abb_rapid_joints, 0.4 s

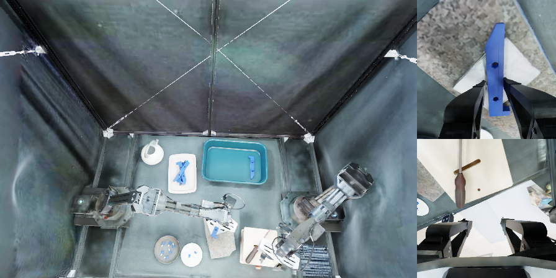R joints 41 -21 30 8 60 158, -236 -240 202, -32 17 -93, -48 -88 0, 45. L joints -6 42 -25 -1 74 -72, -72 -51 40, -1 1 -100, -43 -90 -1, 19. Camera -219 19 1258, 45 -1 -89, 2 -100 2
T_ROB_R: MoveAbsJ [40.9,-21.2,30.2,7.6,60.1,158.2], vmax, fine, tool0;
T_ROB_R: g_MoveTo 45.2;
T_ROB_L: MoveAbsJ [-6.4,41.6,-25.3,-0.8,73.8,-72.1], vmax, fine, tool0;
T_ROB_L: g_MoveTo 19.1;

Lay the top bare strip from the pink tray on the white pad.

T_ROB_R: g_MoveTo 45.8;
T_ROB_L: MoveAbsJ [-6.7,41.5,-25.5,-0.8,74.0,-72.0], vmax, fine, tool0;
T_ROB_L: g_MoveTo 0.0;
